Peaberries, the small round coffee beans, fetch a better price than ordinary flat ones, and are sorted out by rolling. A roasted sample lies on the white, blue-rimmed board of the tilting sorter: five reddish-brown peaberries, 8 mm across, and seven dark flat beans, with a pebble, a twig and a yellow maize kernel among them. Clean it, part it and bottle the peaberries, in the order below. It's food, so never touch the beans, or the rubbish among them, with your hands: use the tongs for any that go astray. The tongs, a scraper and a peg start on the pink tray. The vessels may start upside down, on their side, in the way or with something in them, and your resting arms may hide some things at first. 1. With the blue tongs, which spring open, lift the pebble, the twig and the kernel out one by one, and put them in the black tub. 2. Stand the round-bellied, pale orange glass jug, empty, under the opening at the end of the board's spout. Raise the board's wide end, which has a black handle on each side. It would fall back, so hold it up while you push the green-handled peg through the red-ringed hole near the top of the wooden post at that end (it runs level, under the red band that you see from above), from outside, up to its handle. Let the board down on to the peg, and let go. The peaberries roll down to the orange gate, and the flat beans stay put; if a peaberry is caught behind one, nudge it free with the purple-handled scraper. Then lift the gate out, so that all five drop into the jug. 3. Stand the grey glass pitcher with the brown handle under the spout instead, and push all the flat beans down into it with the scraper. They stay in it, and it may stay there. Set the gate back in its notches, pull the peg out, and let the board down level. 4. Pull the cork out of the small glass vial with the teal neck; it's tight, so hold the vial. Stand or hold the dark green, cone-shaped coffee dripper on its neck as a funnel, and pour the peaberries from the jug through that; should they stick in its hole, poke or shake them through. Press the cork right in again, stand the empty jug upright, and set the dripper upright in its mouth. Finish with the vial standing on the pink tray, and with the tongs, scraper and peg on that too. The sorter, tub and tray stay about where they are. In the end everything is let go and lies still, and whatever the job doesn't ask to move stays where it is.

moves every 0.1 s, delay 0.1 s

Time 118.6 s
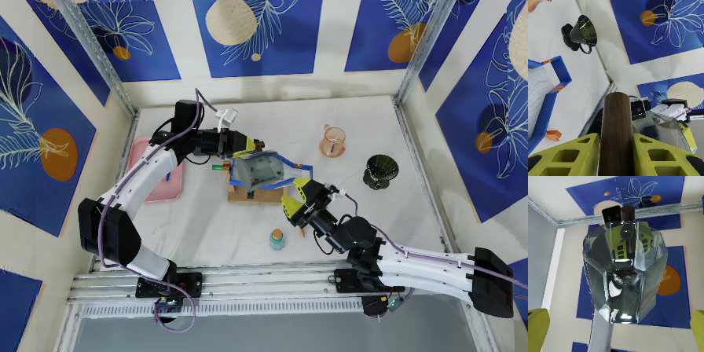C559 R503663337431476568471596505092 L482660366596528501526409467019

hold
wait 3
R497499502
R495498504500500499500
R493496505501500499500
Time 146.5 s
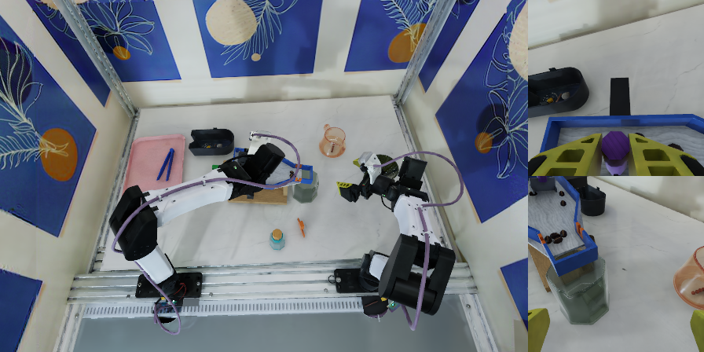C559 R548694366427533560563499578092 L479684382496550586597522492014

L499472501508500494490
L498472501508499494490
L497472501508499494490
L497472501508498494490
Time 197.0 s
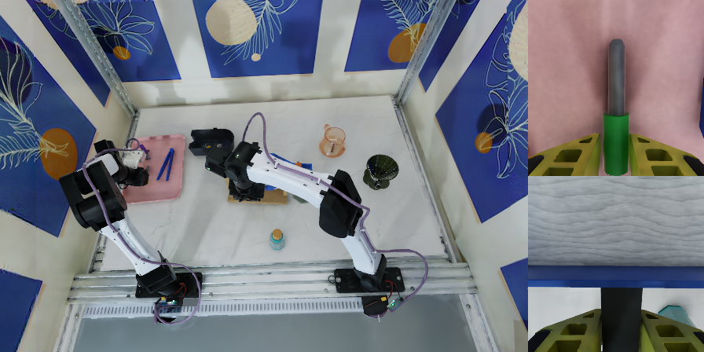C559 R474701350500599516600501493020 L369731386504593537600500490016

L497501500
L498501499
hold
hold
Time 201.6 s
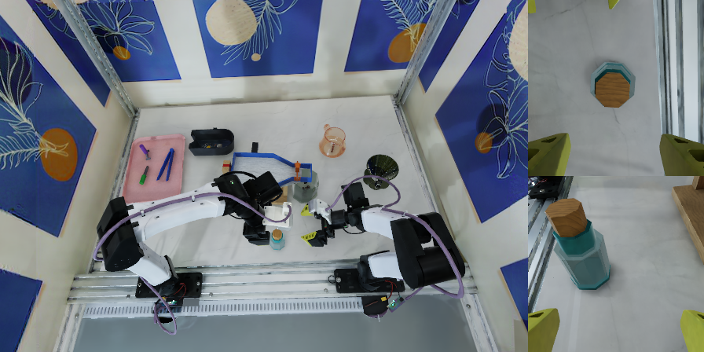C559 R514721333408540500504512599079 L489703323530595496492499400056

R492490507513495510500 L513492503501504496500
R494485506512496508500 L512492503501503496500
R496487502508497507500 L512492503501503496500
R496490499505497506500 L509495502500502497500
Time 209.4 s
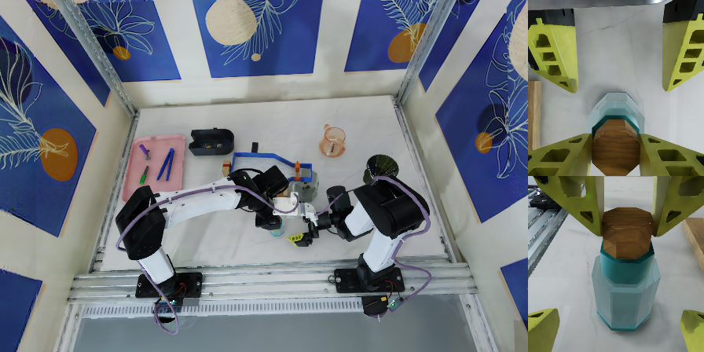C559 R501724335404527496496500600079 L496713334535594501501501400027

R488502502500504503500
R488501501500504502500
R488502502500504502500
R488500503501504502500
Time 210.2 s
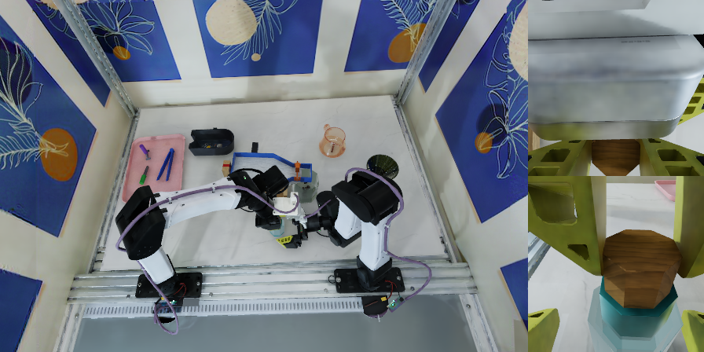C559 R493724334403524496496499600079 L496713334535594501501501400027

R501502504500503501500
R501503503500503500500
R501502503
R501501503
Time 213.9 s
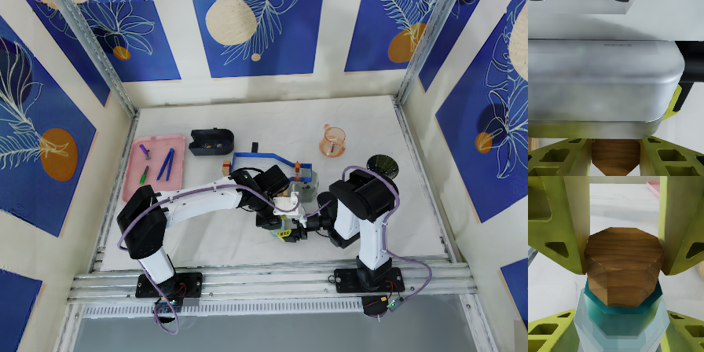C559 R493725335403524500500499600048 L496713334534594500501500400027

R506517495492502494490 L499477501
R506517496492502494490 L499476500
R505517496492502494490 L497471500
R505517495492502494490 L493467499
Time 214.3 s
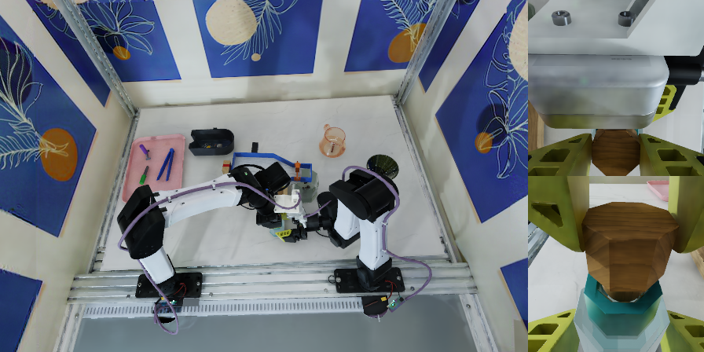C559 R493725335403524500500499600048 L497710335534594500501500400027

R505517495492502494490 L487466497
R505517496492502494490 L484465496
R504512497494502496490 L484470496
R502507498497501498490 L487474495
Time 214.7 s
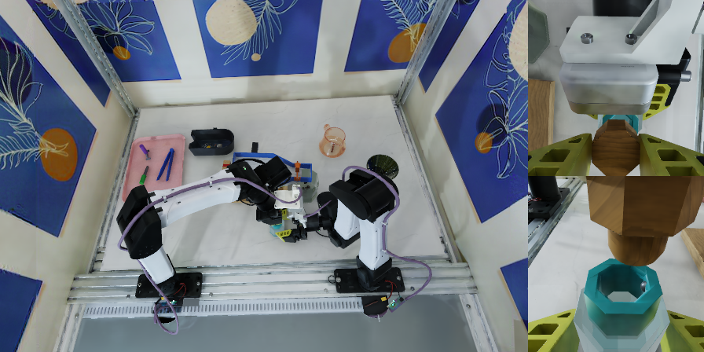C559 R493725335403524500500499600048 L497704335534594500501499400027

R501503499499500499490 L489479495
R500498500501500501490 L490482495
L492482496
L492481496
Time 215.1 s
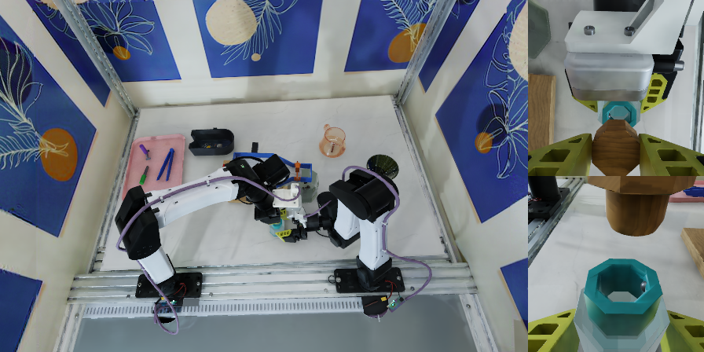C559 R493725335403524500500499600048 L496703335533594500502499400027

L494483497
L496489499
L499496500
L499502500
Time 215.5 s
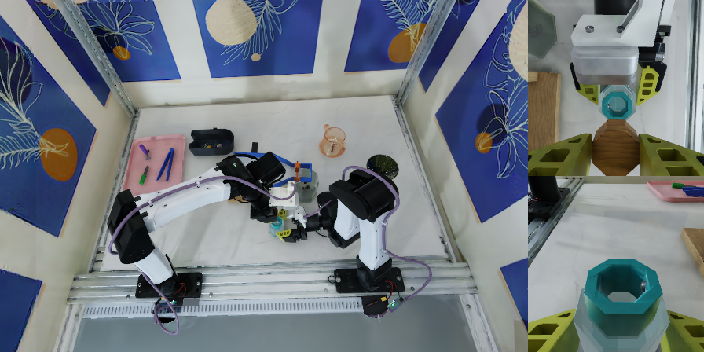C559 R493725335403524500500499600048 L494698334535594501501501400027

L500503500
L501503500
L501502500
L501502500
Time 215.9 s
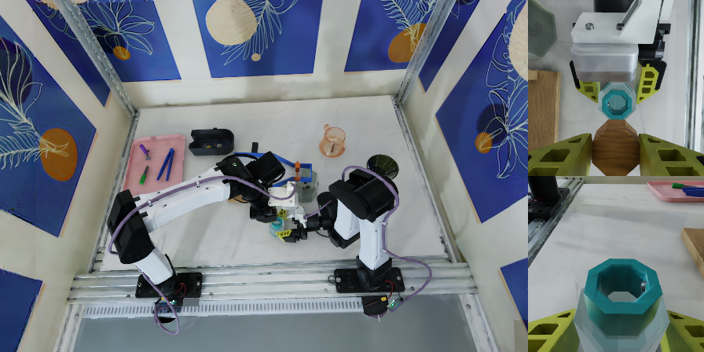C559 R493725335403523500500499600048 L494698334535594501501501400027

L501502500
L501502500
L501502500
L501502500
L501502500
L501502500
L501502500
L501502500
L501502500
hold
L501502500
L501502500
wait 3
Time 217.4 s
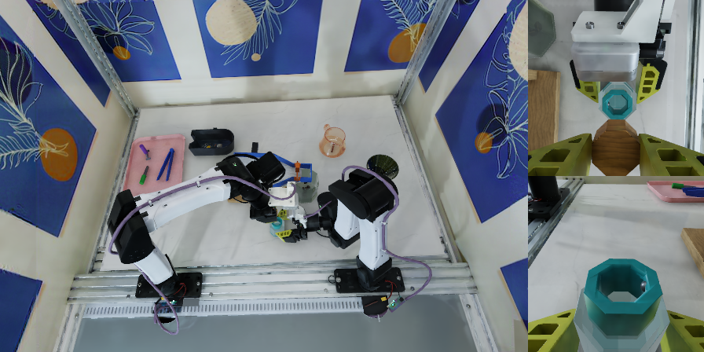C559 R493725335403523500500499600048 L494698334535594501501501400028

hold
hold
R499500500500499500538 L497490501500499498490
R499500500500499500538 L493480501500498497490
R499499501500499500522 L487467501501497493490
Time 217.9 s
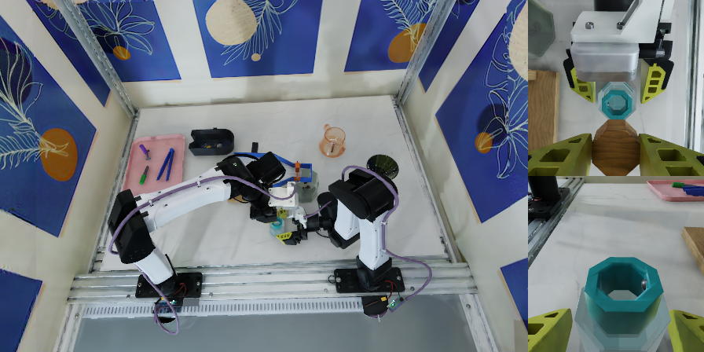C559 R493725335403524500500500600073 L494698334535594500501500400028

R499497502 L480454501502496490490
R504495502 L470449500503495486490
R509492502503499502500 L464451497503494483490
R515490502503500502500 L457465495503494481490
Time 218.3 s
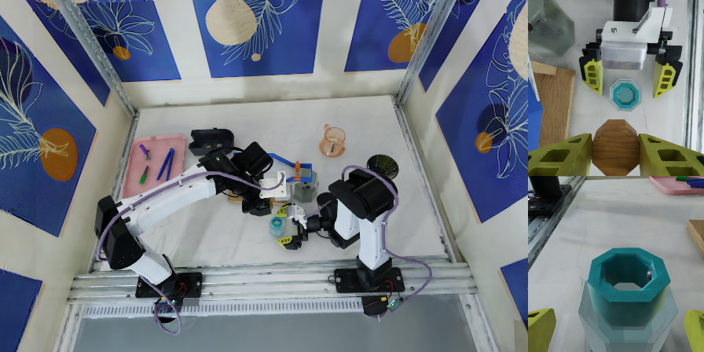C559 R494727334403525499499503600084 L489687337545589505507502400028

R519487502505499502500 L455481494502494480490
R520487500504498501500 L458492497503494478490
R520488499503497499500 L463494500506495475490
R521492495500497496500 L469500501508496474490
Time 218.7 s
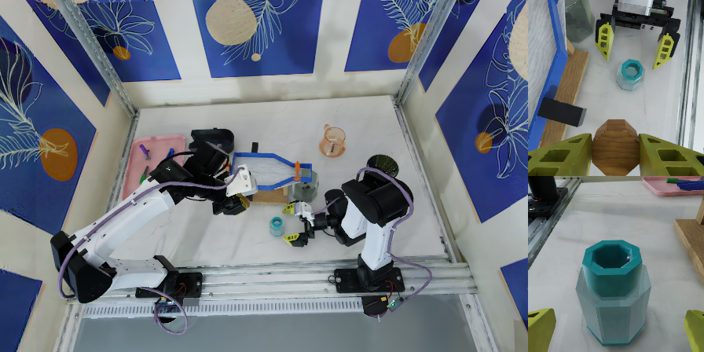C559 R500724336403525501502502600084 L472683336559580512520499402027

R521495493497497494500 L473504501509497474490
R520495492496498493500 L481513501509500478490
R518493492495500493500 L486519501509501481490
R516489492496502495500 L493519501509503484490
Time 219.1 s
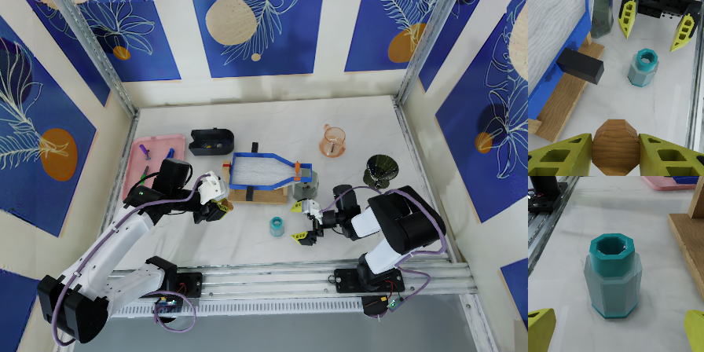C559 R507721336405530502503503600084 L459690337572567521531496405027

R515486491496505497500 L496517501509504487490
R516484494497508497500 L501504502510504490490
R518484496497511497500 L504494502510504493490
R520489496494516496500 L505489501509504495490
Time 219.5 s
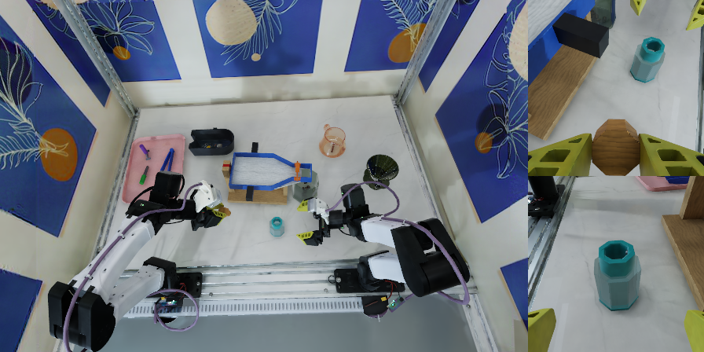C559 R511715334405531507508503600084 L456699337577559522531494405027

R522494497491519495500 L504491500508503496490
R525496500489524494500 L502493499506503497490
R528496504488528494500 L502494499505502497490
R532497506486534493500 L501496498504502498490
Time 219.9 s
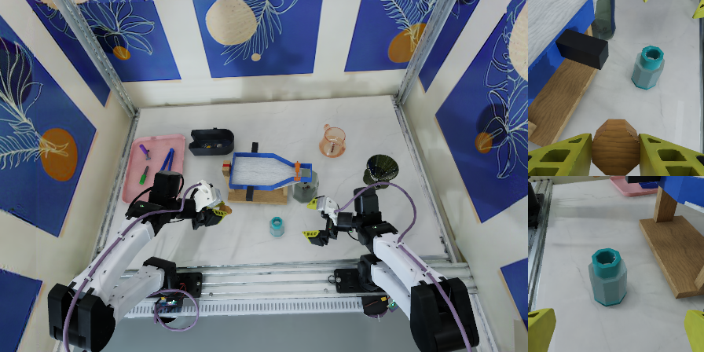C559 R517708334408532523526503597084 L457697338580556523529498404027

R536499509484539493500
R541500514483545493500
R546496520484550493500
R550494524486553492500
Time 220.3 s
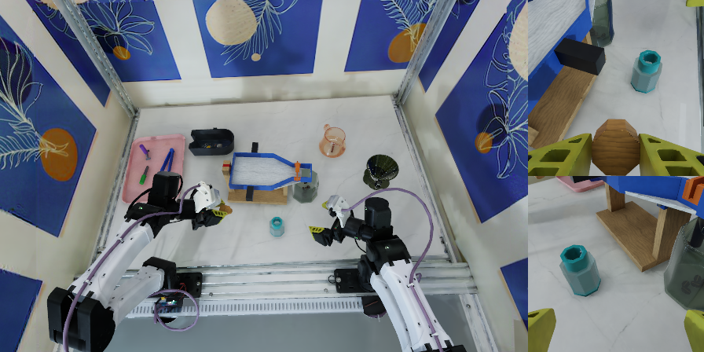C559 R526706336423540550557509582084 L458696337581554523528500404027

R554491527489555492500
R563491531491559491500
R571489534494561491500
R581489537496562491500
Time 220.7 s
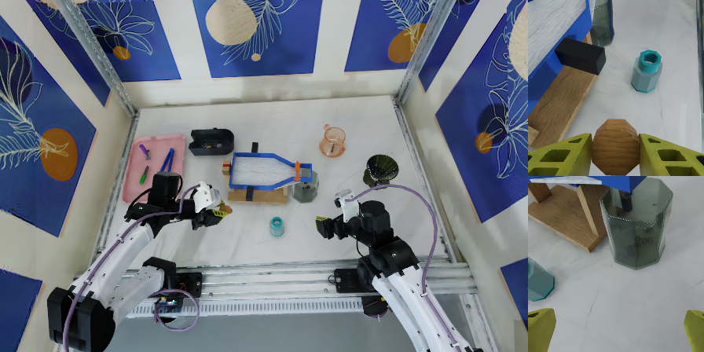C559 R536707341454556569587514547084 L457696337581554524528500404027

R586489537498561490500
R592489536501555490500
R593486535505548491500
R576479532510535492500
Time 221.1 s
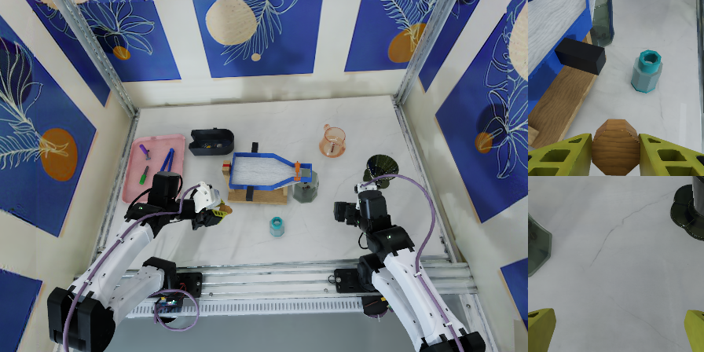C559 R560714349502571571599506491084 L457696337581554524528500404027

R555475530513521492500
R530471525514508492500
R518470521513503493500
R510473516511501494500
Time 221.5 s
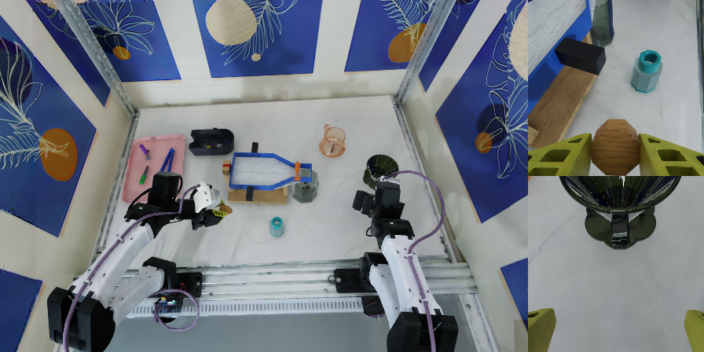C559 R576715353522570568594502467084 L457696337581554524528500404027

R507475514510500495500
R506476513509500495500
R506477512509500495500
R506479511508501496500
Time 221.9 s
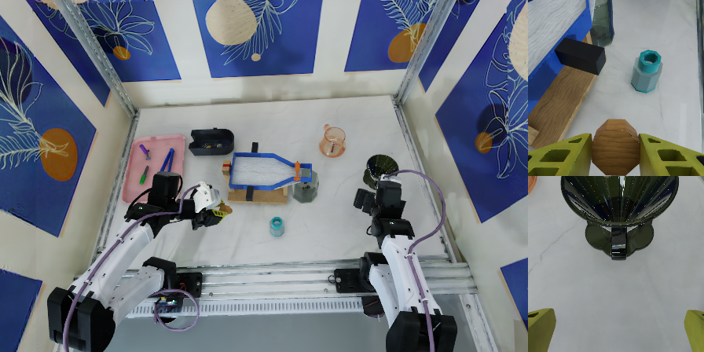C559 R576713355523568570595502468084 L457696337581554524528500404027

R506483508506501497500
R505489505504502498500
R504495501
R502499499
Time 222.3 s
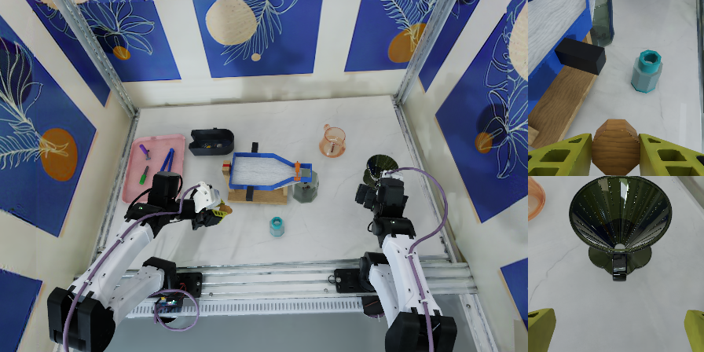C559 R577709357524563574595502468084 L457696337581554524528500404027

R502501498
R501501498
hold
hold
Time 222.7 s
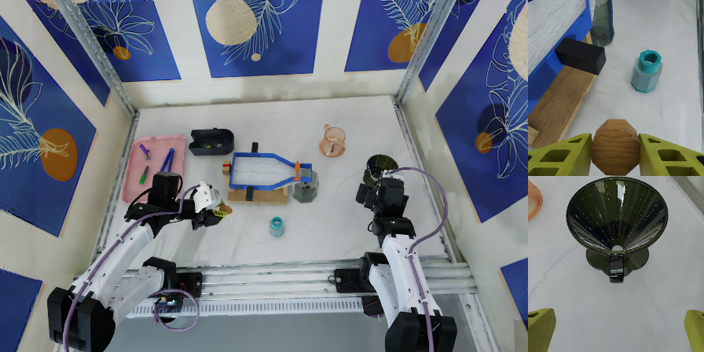C559 R578709357525563574594501467084 L457696337581554524528500404027

hold
hold
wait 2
R499502499
R499502499
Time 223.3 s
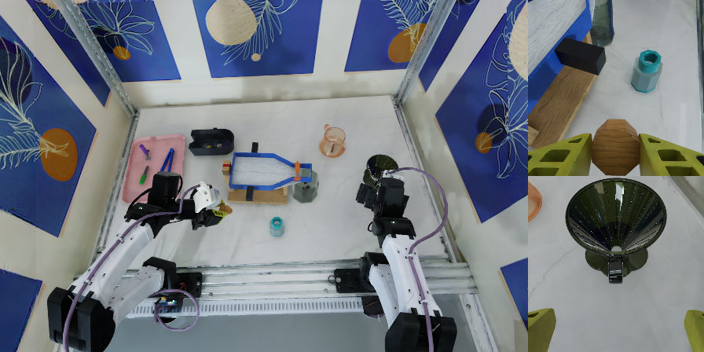C559 R578708357525563574594501467084 L457696337581554524528500404027

R499502499
R500502499
R500502499
R500502499
R501508507499500500462
R503514514499499500462
R505517522500499500481
R506520526
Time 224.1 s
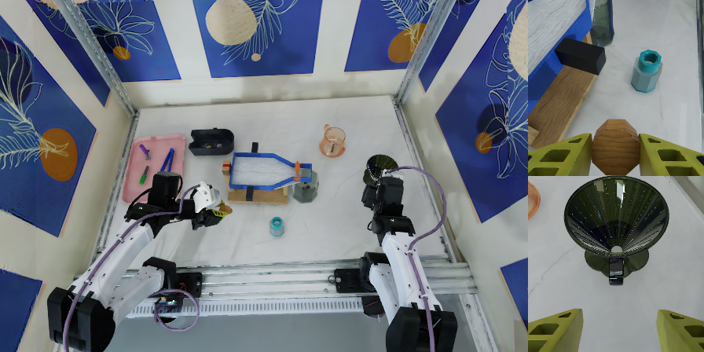C559 R578710359526564572594500466047 L457696337581554524528500404027

R505517525503498500500
R504515523505497500500
R503511520506497500500
R501511518505497500500
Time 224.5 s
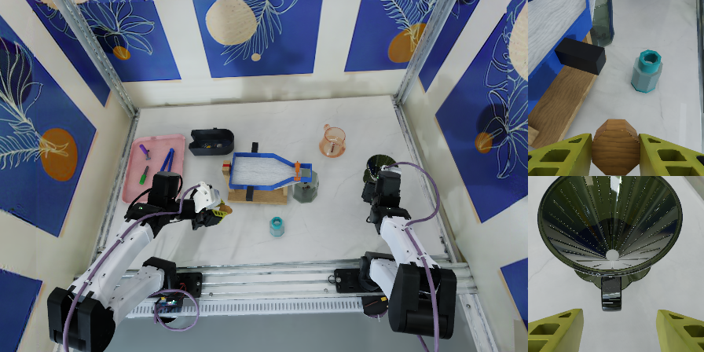C559 R581717365528566570593499464047 L457696337581554524528500404027

R499508512504496500500
R497506507503496501500
R497505503502496501500
R496507501501496501500
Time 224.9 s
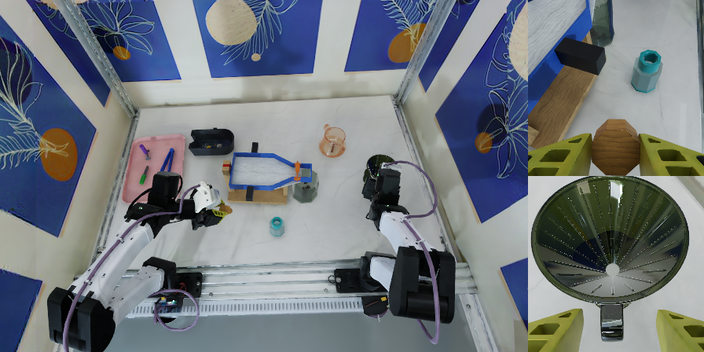C559 R582717369528563572593499464047 L457696337581554524528500404027

R496508500500496501500
R495509499500496501500
R496509499499497501500
R497505499
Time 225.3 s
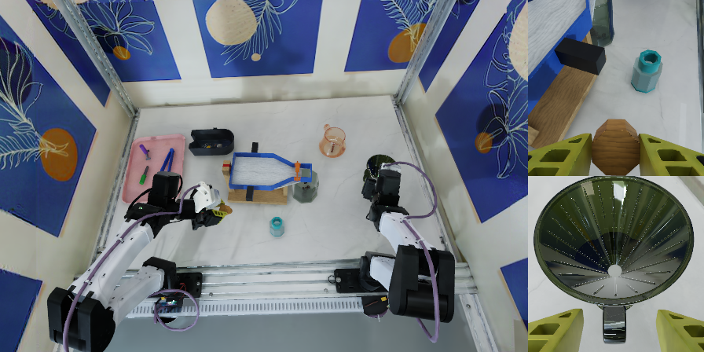C559 R582718369527563573594500466047 L457696337581554524528500404027

hold
hold
hold
hold
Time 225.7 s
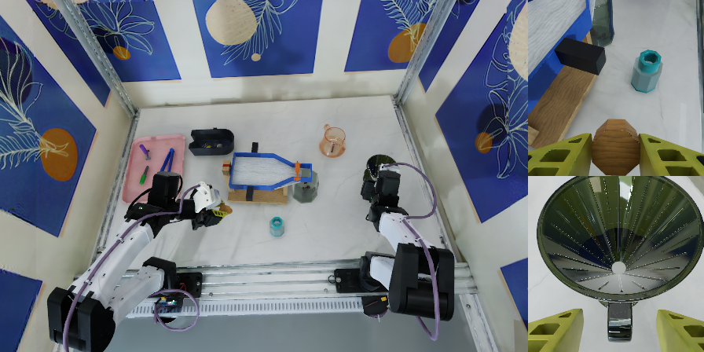C559 R581719369525563573594500467047 L457696337581554524528500404027

hold
R500501499500500500460
R500500499500500500460
R500500500500500500482
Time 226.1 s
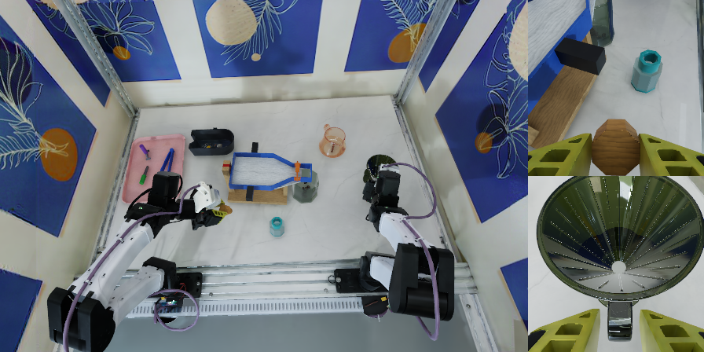C559 R581719369525563573594500467019 L457696337581554524528500404027

R500500500500500500494
R500500500500500500494
R500500500500500500494
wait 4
R500489499
R500478499
R494454494500495500490
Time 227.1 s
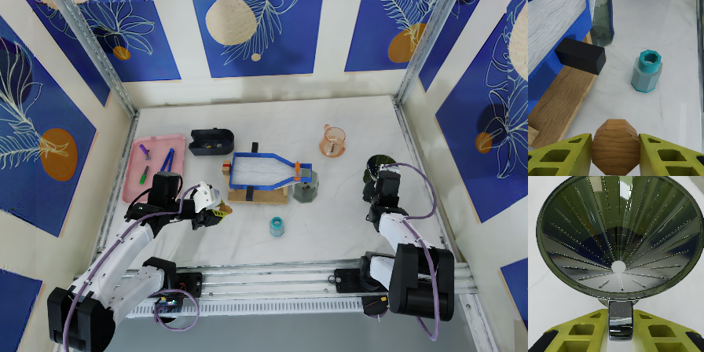C559 R581719368525564573594500467013 L457696337581554524528500404027

R489431492501490500490
R480414486502482500490
R472415477499476500490
R455435462494465500490
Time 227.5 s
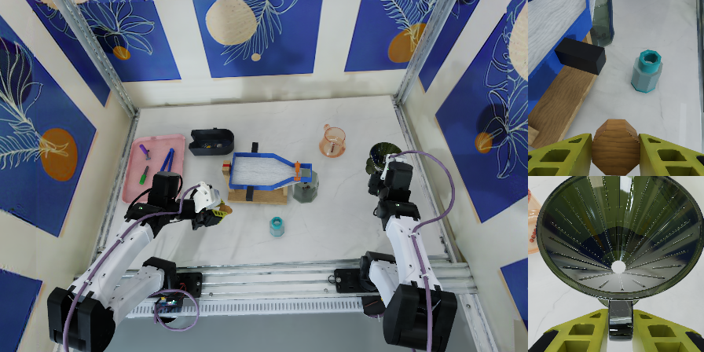C559 R579697367519559579597501476013 L457696337581554524528500404027

R442452453491457500490
R431467446491451500490
R426472444492448500490
R425477447494448500490
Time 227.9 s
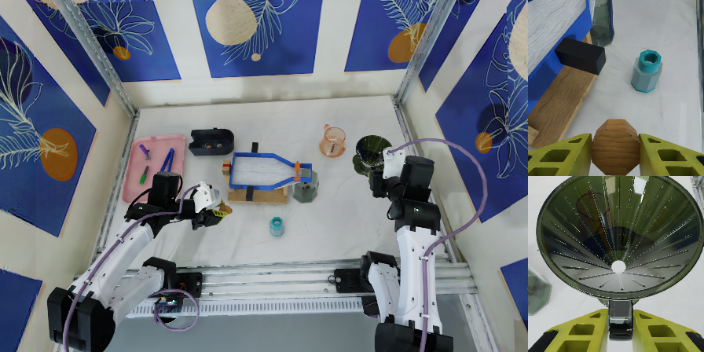C559 R565679356490561578599498514013 L457696337581554524528500404027

R427479449496448501490
R429485453498450502490
R434488457499453502490
R438490460500455502490
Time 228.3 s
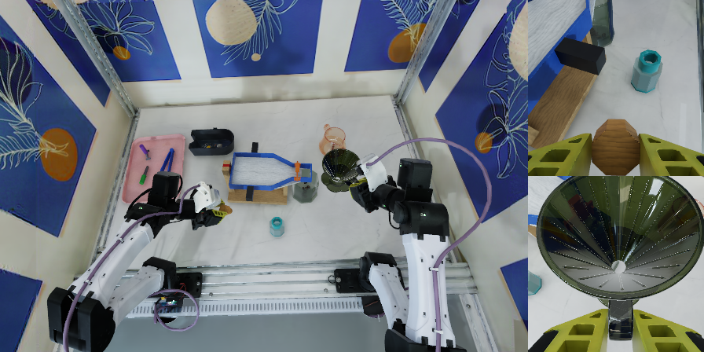C559 R545674343456564562581498559013 L457696337581554524528500404027

R442490463500457502490
R445493471500461503490
R446497477500464503490
R450502488501471503490
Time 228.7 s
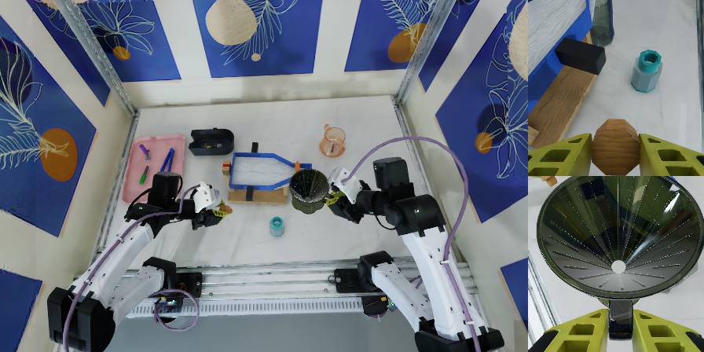C559 R527675333434566536547499588013 L457696337581554524528500404027

R453506498502477504490
R460512504502483504490
R465516506502487504490
R474517505502491505490
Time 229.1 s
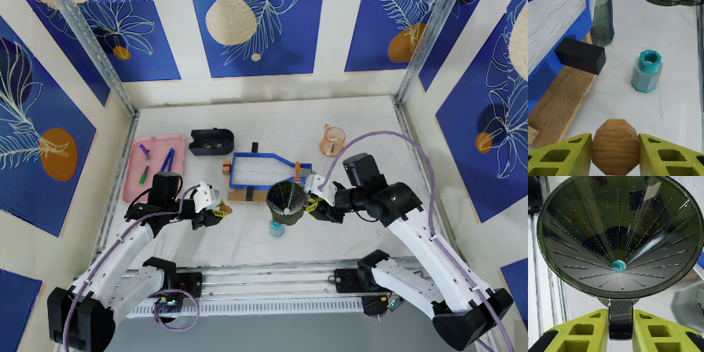C559 R514681331428567518524501597013 L457696337581554524528500404027

R481518504502494505490
R487516502503496505490
R489516500502496505490
R491515499502496504490
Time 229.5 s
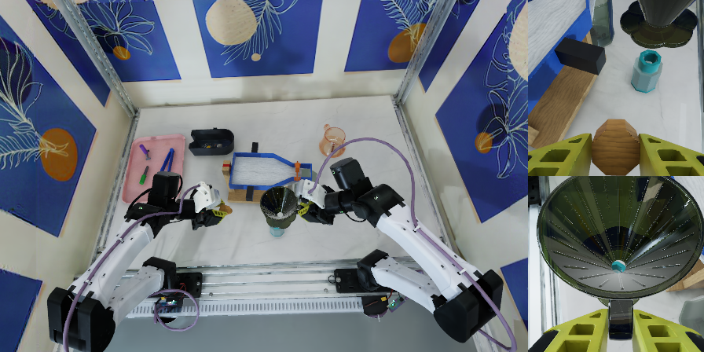C559 R511690333427567515520501598013 L457696337581554524528500404027

R492513498502497504490
R492504498502497505490
R492497498502497505490
R492491498502497505490
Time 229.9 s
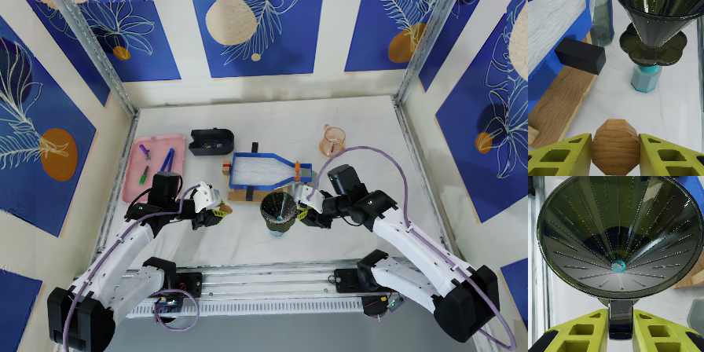C559 R510697333427567514520501598013 L457696337581554524528500404027

R493490497501497504490
R494492495500497504490
R494492495500497503490
R495493495500497503490
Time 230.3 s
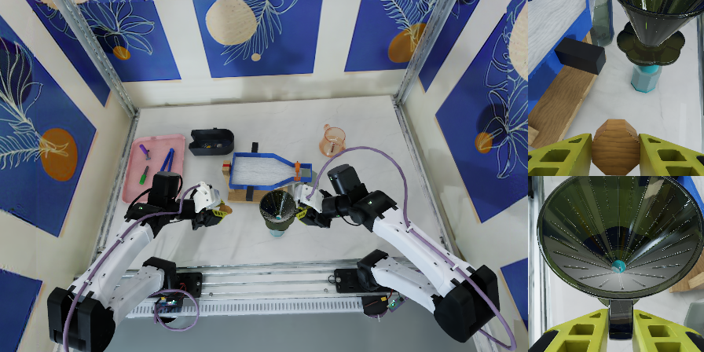C559 R510696334426566515520500598013 L457696337581554524528500404027

R496493497500498503490
R498494499
R498495500
R499496501
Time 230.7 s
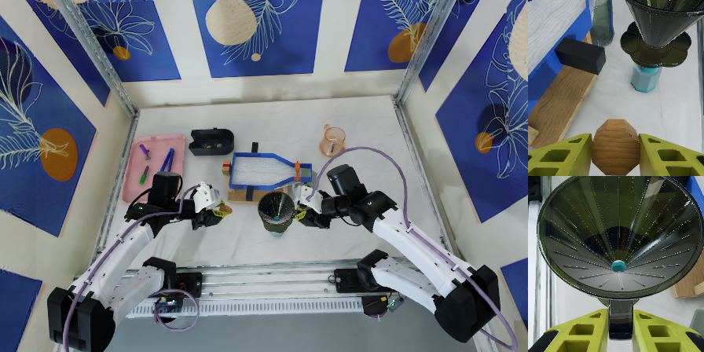C559 R509695332424564513517500599013 L457696337581554524528500404027

R500497501
R500498501
R500498501
R500498501
R500498501
R500498501
R500498501
R500498501
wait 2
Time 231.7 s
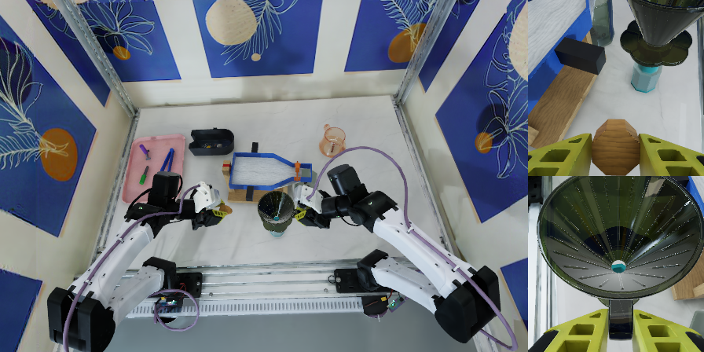C559 R509695332424563513517500599013 L457696337581554524528500404027

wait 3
R501504500
R501507499501500501490
R502510499
R502514498501499502490
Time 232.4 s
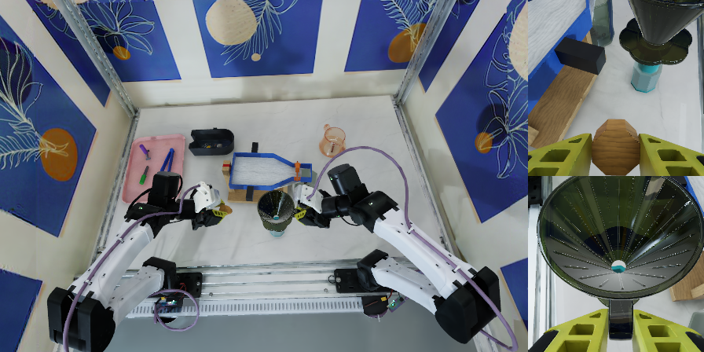C559 R508694333423562514517499599013 L457696337581554524528500404027

R502519496
R503521497
R503518498
R502517498
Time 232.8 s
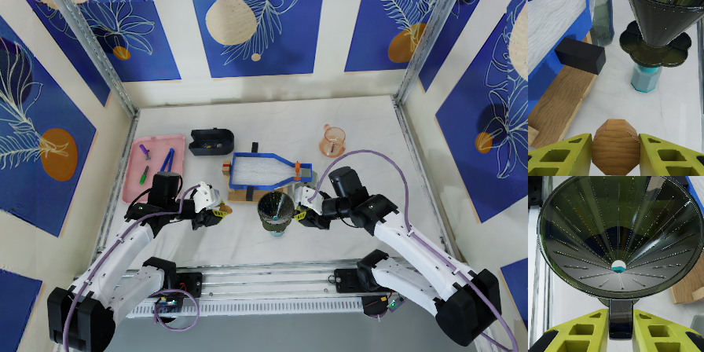C559 R508695332422561514517498599013 L457696337581554524528500404027

R502518498
R503519497
R503518497
R503518497
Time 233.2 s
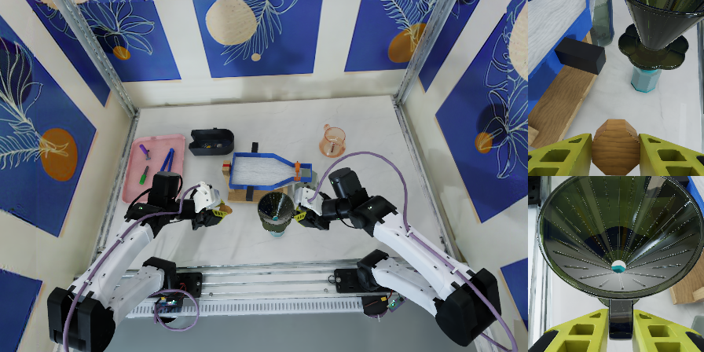C559 R508697333422560515517498599013 L457696337581554524528500404027

R503517497
R503515497
R503514497
R503514497
